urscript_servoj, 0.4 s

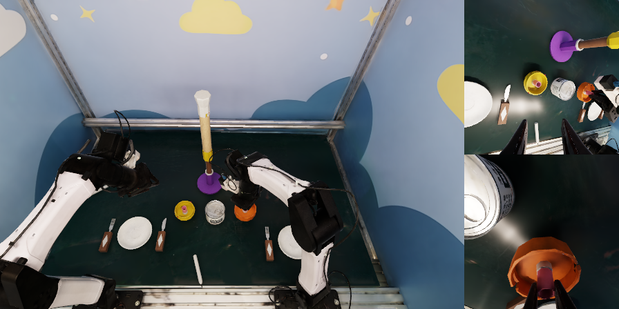R joints 32 108 83 -65 1 -20, 296 -124 85, 0 -1 -100, 78 -62 1, 17. L joints -11 78 76 -62 18 -34, 293 185 227, 34 -39 -86, 21 -86 47, 38. Camera -125 -53 885, 64 -2 -77, -1 -100 2
servoj([0.5545, 1.8830, 1.4457, -1.1328, 0.0118, -0.3505]) # right
rq_move(212) # right
servoj([-0.1980, 1.3543, 1.3238, -1.0768, 0.3189, -0.5911]) # left
rq_move(156) # left

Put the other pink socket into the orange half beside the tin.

servoj([0.5561, 1.8984, 1.3833, -1.0484, 0.0168, -0.3489]) # right
rq_move(225) # right
rq_move(155) # left
